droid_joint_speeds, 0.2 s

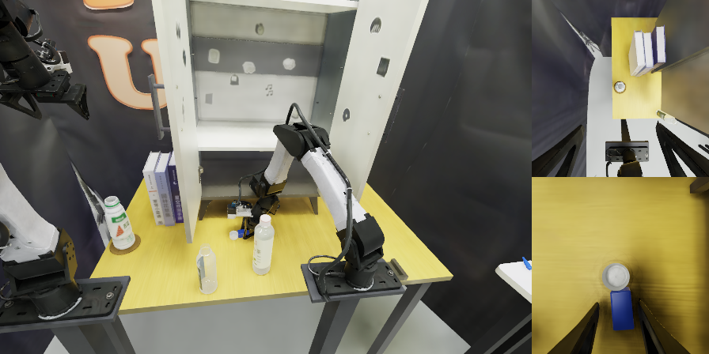R joints 23 147 77 -10 -27 -66, 353 -74 21, -4 49 -87, 100 4 -3, 48. L joints 14 78 98 -85 7 12, 272 357 494, 45 -2 -89, 0 -100 2, 92. Camera -320 -18 683, 84 -15 -52, -14 -99 7

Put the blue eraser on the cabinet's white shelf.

[0.00, 0.01, 0.00, 0.01, 0.00, 0.00, 0.49, 0.00, 0.00, 0.00, 0.00, 0.00, 0.00, 0.00]
